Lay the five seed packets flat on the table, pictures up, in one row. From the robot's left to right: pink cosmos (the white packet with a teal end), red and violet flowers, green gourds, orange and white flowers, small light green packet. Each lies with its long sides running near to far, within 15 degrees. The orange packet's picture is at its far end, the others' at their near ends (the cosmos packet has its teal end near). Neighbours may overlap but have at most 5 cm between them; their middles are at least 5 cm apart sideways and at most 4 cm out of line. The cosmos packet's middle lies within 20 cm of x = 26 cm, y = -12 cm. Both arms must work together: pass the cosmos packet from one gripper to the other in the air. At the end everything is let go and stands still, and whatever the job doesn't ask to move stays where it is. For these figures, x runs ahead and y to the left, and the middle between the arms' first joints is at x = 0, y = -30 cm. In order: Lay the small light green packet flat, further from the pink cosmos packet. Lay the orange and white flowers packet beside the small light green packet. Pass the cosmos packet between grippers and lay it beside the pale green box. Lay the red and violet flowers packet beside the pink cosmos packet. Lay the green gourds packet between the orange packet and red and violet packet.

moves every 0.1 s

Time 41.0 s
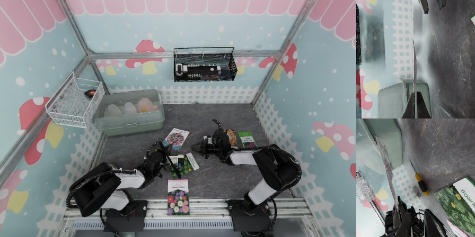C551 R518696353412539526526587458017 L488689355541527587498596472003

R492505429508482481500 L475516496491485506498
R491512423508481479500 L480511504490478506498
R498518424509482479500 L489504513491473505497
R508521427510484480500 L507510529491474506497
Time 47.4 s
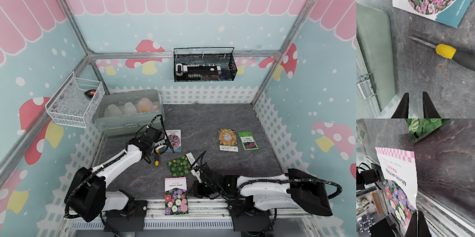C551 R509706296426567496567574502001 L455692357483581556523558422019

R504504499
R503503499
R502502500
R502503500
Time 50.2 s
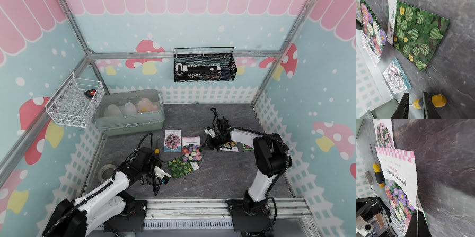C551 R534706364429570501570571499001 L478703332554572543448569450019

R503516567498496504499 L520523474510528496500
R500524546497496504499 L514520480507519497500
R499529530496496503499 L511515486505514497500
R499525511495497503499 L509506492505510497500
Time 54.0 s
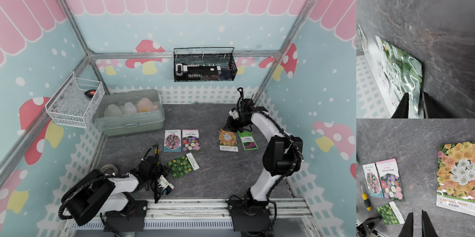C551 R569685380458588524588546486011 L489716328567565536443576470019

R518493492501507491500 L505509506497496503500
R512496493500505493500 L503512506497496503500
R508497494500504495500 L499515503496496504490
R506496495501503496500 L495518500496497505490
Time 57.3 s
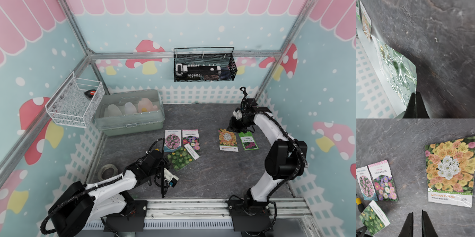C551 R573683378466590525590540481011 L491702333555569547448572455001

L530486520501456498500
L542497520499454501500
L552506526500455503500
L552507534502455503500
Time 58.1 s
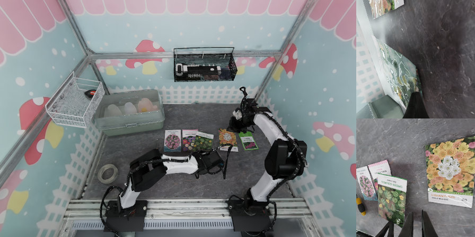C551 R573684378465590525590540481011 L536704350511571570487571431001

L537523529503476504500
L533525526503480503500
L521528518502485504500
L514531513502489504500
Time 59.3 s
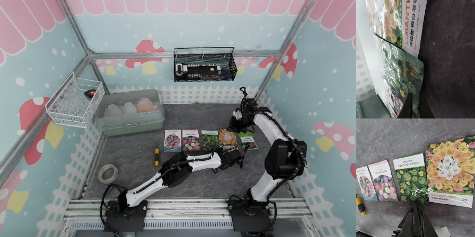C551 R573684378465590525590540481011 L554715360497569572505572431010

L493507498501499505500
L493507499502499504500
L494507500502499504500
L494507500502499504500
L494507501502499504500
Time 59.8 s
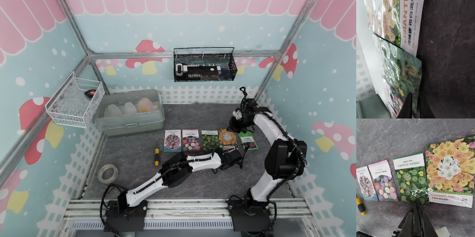C551 R573684378465590525590540481011 L554715359497569572505572431011

L494507500502499504500
L494507500501499504500
L495508500501500504500
L495508499500500503500
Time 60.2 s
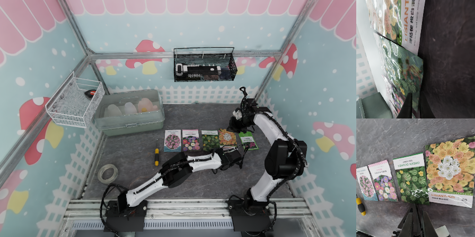C551 R573684378465590525590540481011 L553715359495568573504574432011

L496507499
L498505499
L500502500
hold
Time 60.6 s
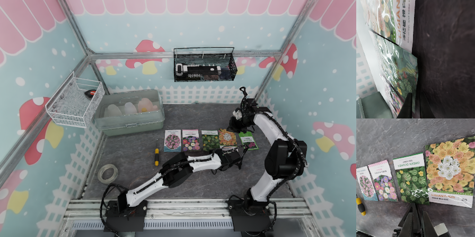C551 R573684378465590525590540481011 L552717359494568573503573432011

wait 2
L500495498
L499489495
L491477485497501499500
L483466476495501497500
L466455463491502495500
L459444456489502491500
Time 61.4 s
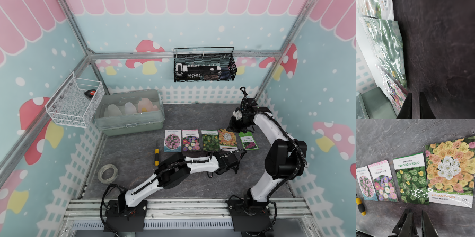C551 R573684378465590525590540481011 L543714351491571570497570428011

L452440453488503488500
L451444451486503487500
L447455449483503489500
L444464447481504491500
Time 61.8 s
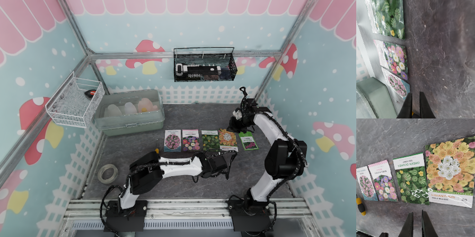C551 R573684378465590525590540481011 L524698336498579561499561421011

L440467445479505492500
L438466444478506492500
L445464450478506490500
L451464455478506489500
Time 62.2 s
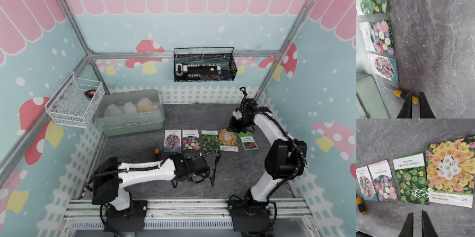C551 R573684378465590525590540481011 L505687322508588546500546411011

L462469467482505490500
L468474477485504491500
L476483483489503494500
L481490484490503496500
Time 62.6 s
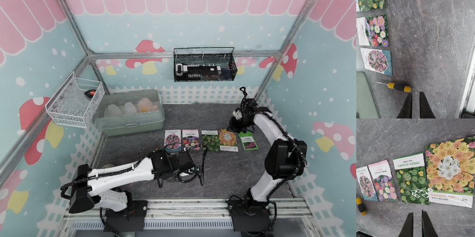C551 R573684378465590525590540481011 L497679316517592536502536407011

L488494486492504498500
L492496490494503498500
L495496493496502498500
L497495494497502497500
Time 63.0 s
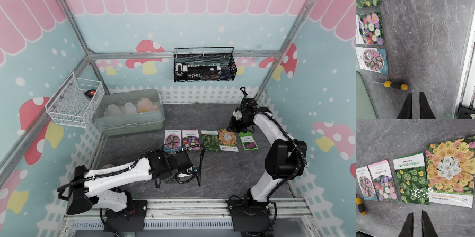C551 R573684378465590525590540481011 L495680315516593533500533406011

L497494495497502497500
L497494495497501497500
L497494496498501497500
L499496497
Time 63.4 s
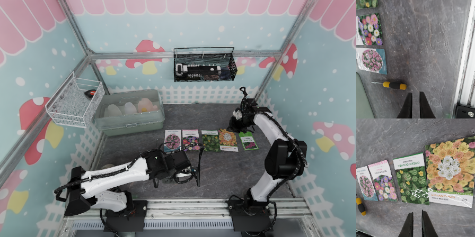C551 R573684378465590525590540481011 L494678314519593531500531405011

L500498499
hold
hold
hold
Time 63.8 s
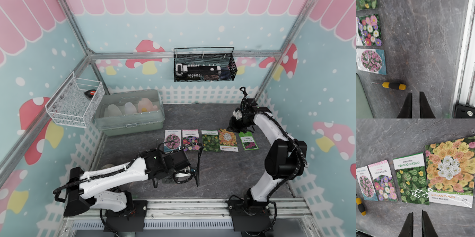C551 R573684378465590525590540481011 L494678313520593530500531405011

hold
hold
hold
hold
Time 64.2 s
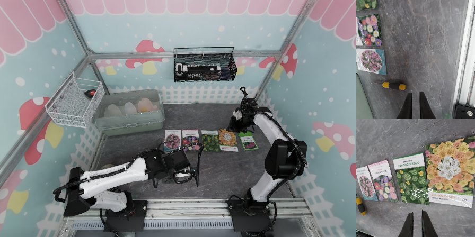C551 R573684378465590525590540481011 L494678313520593530500531405011

hold
hold
hold
hold
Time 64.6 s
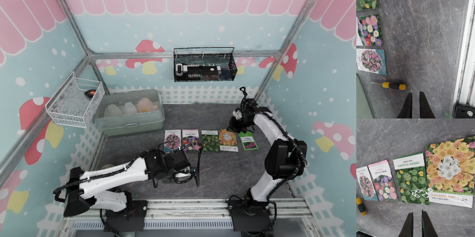C551 R573684378465590525590540481011 L494678313520593530500531405011

hold
hold
hold
hold
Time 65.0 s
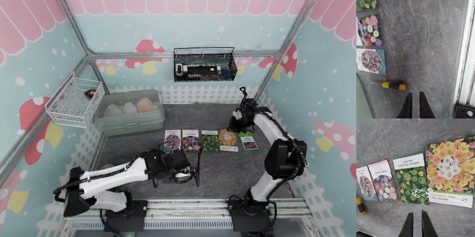C551 R573684378465590525590540481011 L494678313520593530500531405011

done
